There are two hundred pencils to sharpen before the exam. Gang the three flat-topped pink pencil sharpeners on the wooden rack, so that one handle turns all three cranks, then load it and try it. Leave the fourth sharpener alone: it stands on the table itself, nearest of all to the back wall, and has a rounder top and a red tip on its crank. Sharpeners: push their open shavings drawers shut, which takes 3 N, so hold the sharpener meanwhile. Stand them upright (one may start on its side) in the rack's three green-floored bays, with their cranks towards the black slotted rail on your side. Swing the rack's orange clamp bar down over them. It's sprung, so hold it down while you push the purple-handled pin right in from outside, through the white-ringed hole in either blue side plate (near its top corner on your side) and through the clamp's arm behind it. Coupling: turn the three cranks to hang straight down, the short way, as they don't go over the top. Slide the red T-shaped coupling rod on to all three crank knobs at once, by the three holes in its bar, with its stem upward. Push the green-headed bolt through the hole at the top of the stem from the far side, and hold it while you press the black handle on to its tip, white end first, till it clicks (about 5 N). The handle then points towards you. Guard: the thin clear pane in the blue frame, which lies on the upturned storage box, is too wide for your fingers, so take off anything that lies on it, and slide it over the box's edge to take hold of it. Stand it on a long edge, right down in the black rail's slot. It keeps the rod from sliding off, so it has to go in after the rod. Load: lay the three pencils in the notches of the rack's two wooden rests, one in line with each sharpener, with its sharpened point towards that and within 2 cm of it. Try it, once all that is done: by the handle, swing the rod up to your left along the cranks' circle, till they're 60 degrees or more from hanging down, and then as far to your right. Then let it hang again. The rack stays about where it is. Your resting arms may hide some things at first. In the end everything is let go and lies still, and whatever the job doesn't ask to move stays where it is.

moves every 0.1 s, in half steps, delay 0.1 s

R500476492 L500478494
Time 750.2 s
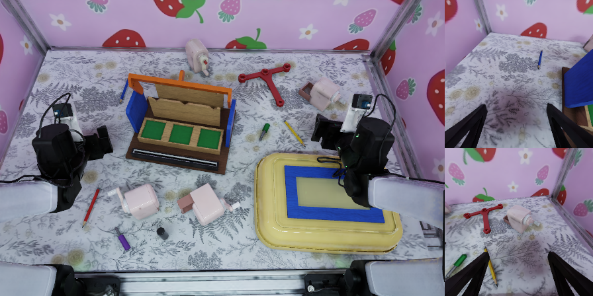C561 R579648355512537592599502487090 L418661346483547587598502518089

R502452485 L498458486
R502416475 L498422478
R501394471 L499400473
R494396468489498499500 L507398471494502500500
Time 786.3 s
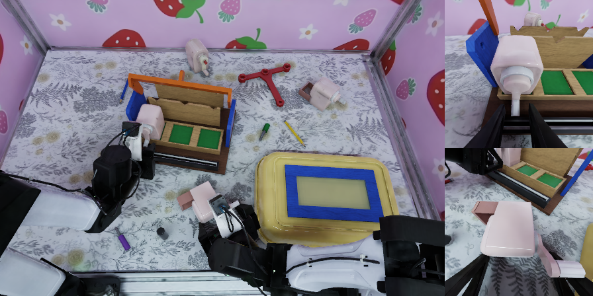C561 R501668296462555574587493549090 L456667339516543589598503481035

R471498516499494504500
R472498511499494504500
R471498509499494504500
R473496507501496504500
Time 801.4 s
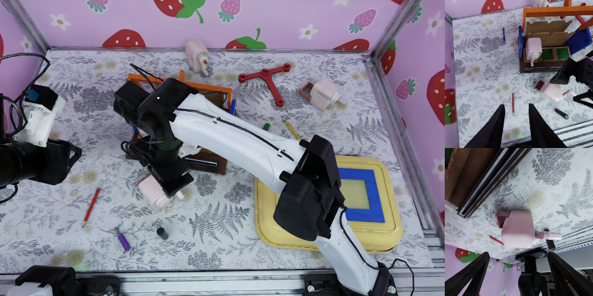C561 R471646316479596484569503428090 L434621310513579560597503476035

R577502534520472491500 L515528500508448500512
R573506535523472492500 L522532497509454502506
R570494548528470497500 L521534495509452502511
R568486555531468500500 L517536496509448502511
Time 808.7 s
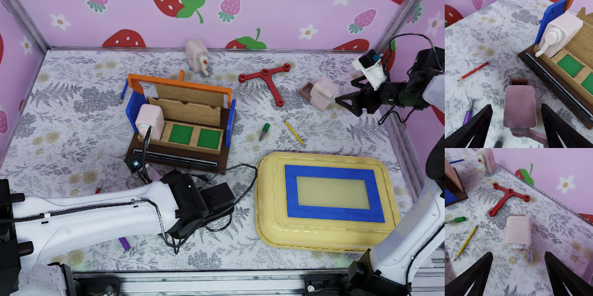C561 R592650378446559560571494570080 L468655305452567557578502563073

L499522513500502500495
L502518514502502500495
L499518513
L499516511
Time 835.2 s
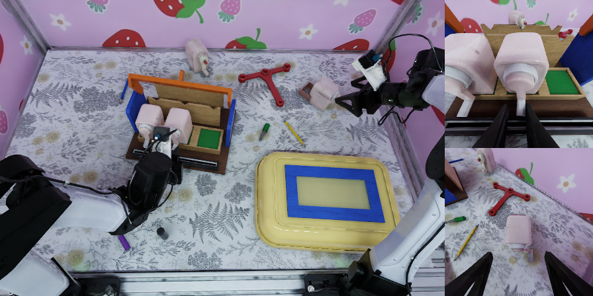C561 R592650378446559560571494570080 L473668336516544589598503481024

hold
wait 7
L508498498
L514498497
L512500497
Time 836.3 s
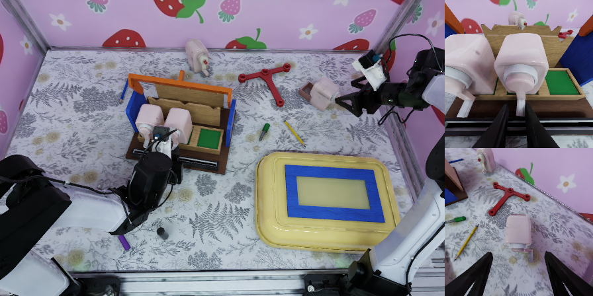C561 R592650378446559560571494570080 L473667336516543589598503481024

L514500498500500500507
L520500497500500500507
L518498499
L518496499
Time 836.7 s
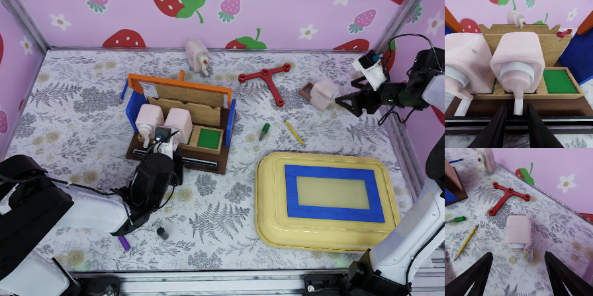C561 R592650378446559560571494570080 L475668336516543589598503480030

L516498500
L516500498498498500505
L514502498498500500505
L508504498
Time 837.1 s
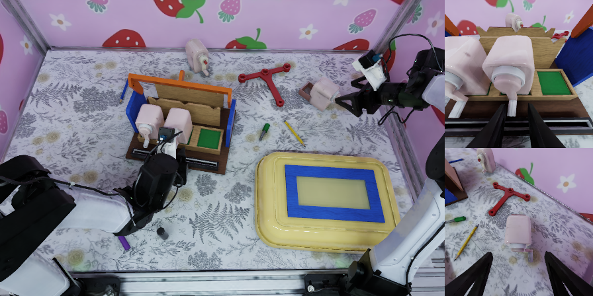C561 R592650378446559560571494570080 L477667336517542589598503480033

L506504499
L506504499
L506504499
L506502500
L504502501
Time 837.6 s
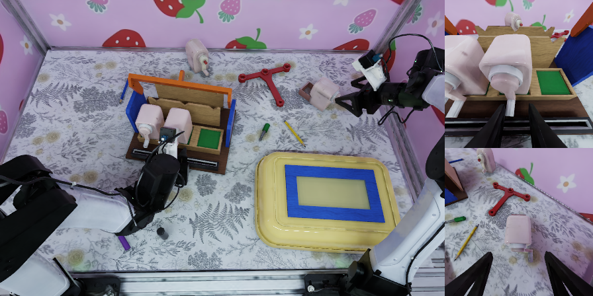C561 R592650378446559560571494570080 L477667335517543589598503480034

hold
hold
hold
hold
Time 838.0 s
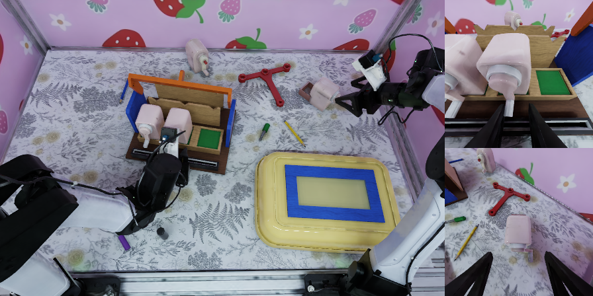C561 R592650378446559560571494570080 L478667336516543589598503481034

hold
L493498504
L487498505500498500500
L487498505
L485498506
L482498509
L483496506500500500495
L488496503500502500495
L494496501500502500494
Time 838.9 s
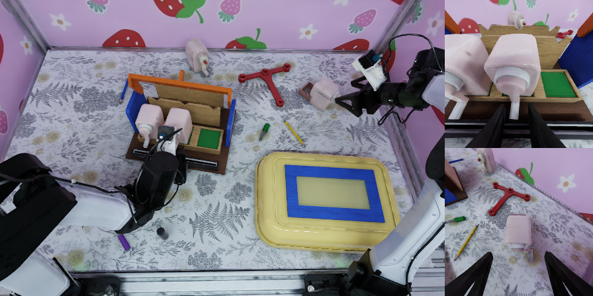C561 R592650378446559560571494570080 L476667337515544589598503482032

L494496500500502500494
L494496500500502500494
L494496500500502500494
L494496500500502500495
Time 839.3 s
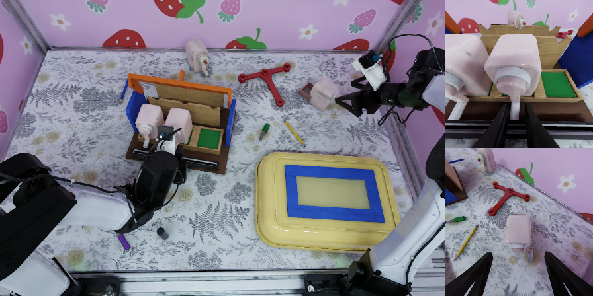C561 R592650378446559560571494570080 L476668337515544589598503482024

L498496499
L498496499
hold
hold
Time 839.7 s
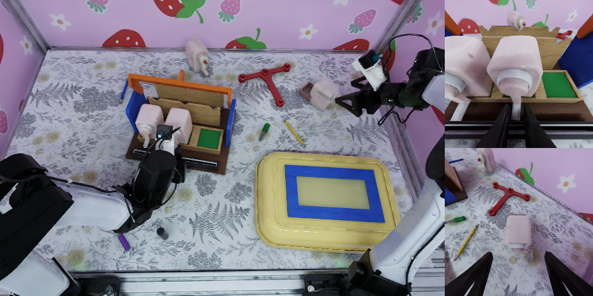C561 R592650378446559560571494570080 L475667337516544589598503481020

L500500498500500500495
L500500498500500500495
L500500500500500500494
L500500500500500500494
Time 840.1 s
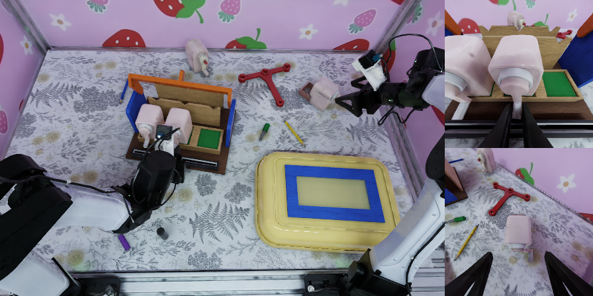C561 R592650378446559560571494570080 L475667337516544589598503481014

L500500500500500500495
L500500500500500500495
L500500500502500500495
hold
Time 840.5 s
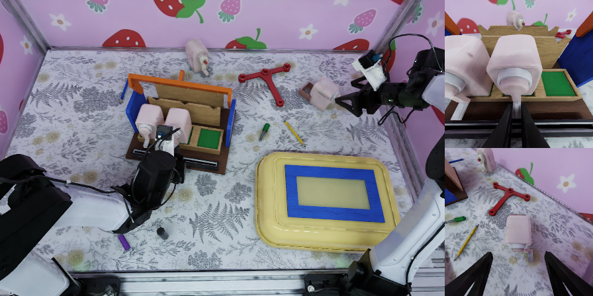C561 R592650378446559560571494570080 L475667337516544588598503480012

L498500500502498500507
hold
L500500500
L502500500500494500500
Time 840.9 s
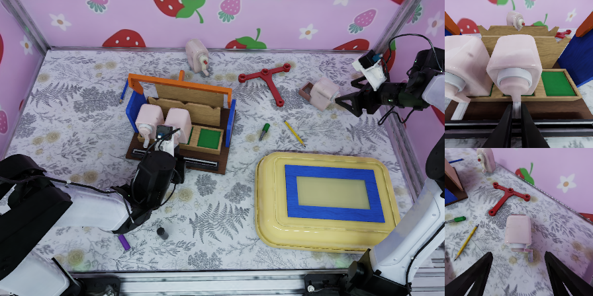C561 R592650378446559560571494570080 L475667336516544588598503480011

L502500500500492500500
L498502500500488500500
L500502500500490500500
L500502502500492500500
L500504502
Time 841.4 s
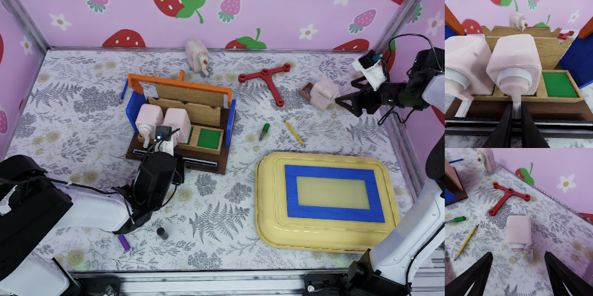C561 R592650378446559560571494570080 L475667336514543589599503483011

L500504502
L503504503498500500500
L501504504498504500500
L503504503
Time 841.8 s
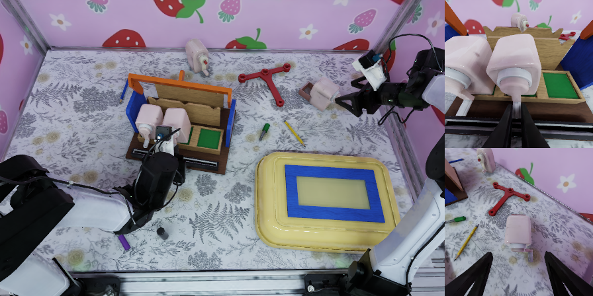C561 R592650378446559560571494570080 L475667336512543590599503485011

L505504503498506500500
L508504500498508500500
L508504500498508500500
L506504500498508500500
L506504500498508500500
L506504500498506500519
L504504501500504500519
L502504501500504500511
hold
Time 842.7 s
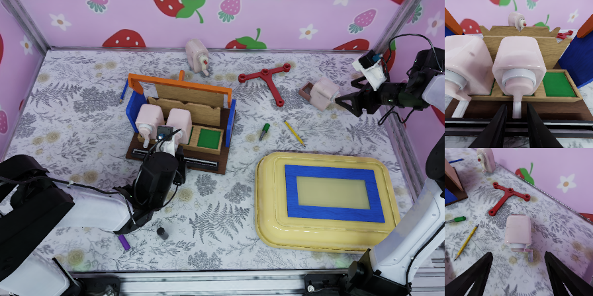C561 R592650378446559560571494570080 L475667336515543589598503482029

hold
hold
hold
hold
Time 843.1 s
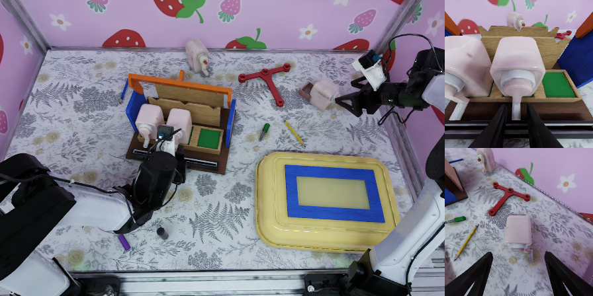C561 R592650378446559560571494570080 L476667337516543589598503481029

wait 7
R484512510
R469524522
R461536533
R453548535
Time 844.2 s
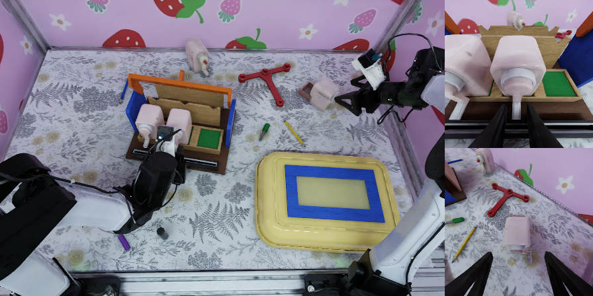C561 R591650380446558561571493570080 L476667337516543589598503481029

R458550531
R477538522
R485528520
R486524520
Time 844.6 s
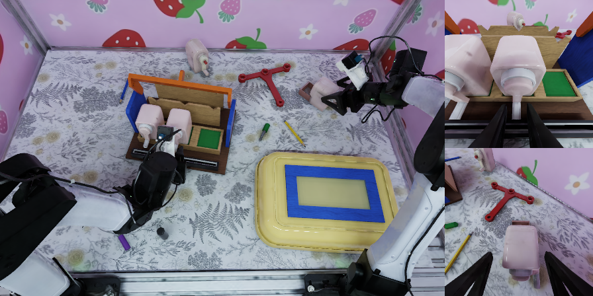C561 R585656383445559560571494571080 L476667337516543589598503481029

R482524519
R480526518
R482524517
R487518516
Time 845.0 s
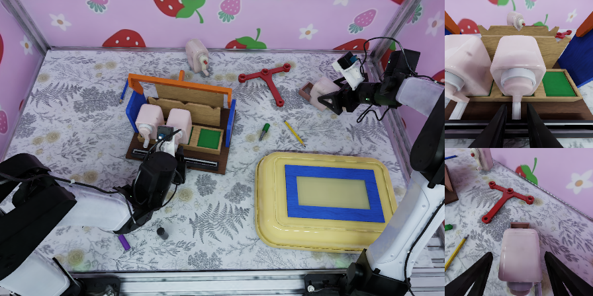C561 R583658385446559560571494570080 L476667337516543589598503481029

R487516516
R486514518
R487512516
R489510515
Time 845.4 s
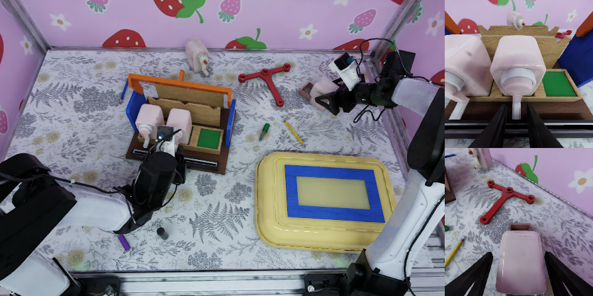C561 R582660386446559560571495570080 L476667337516543589598503481029

R493506512
R495504512
R495504512
R495504512
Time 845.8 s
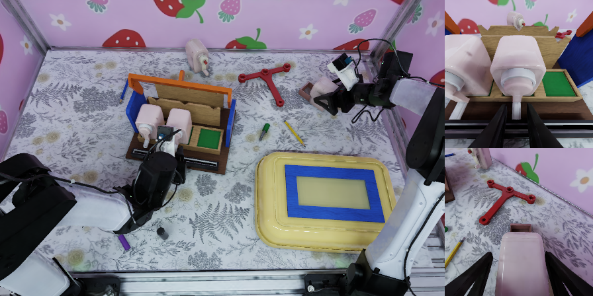C561 R581661387446559560571495570080 L476667337516543589598503481029

R494502510
R498500509
R501496506
R501496504
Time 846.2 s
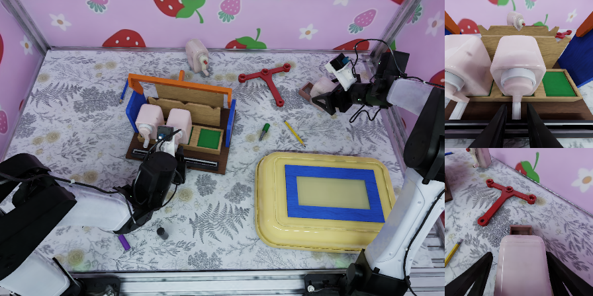C561 R581662387446559560571494570080 L476667337516543589598503481029

hold
hold
hold
R500500498500498500460
